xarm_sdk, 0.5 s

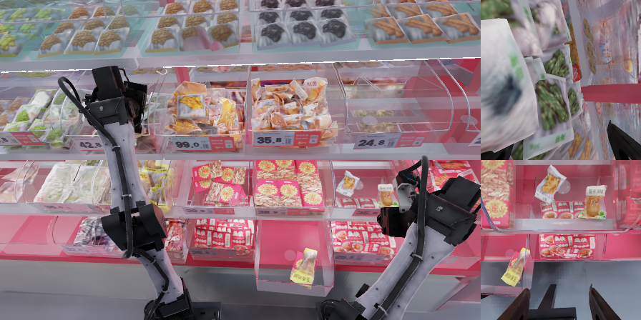R 161 -313 162, 64 -3 -77, -4 -100 0, 55. L 443 374 356, 89 14 -44, 46 -25 85, 90. Camera -240 34 750, 74 5 -67, 2 -100 -6
right.set_servo_cartesian([161.4, -312.9, 162.2, 179.9, -39.5, -2.3])
right.set_gripper_position(513)
left.set_servo_cartesian([442.8, 374.4, 355.6, 117.4, -16.4, 90.6])
left.set_gripper_position(830)

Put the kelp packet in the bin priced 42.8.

right.set_servo_cartesian([161.4, -313.0, 162.2, 179.9, -39.5, -2.3])
right.set_gripper_position(512)
left.set_servo_cartesian([433.6, 375.2, 372.1, 114.4, -16.1, 92.0])
left.set_gripper_position(839)
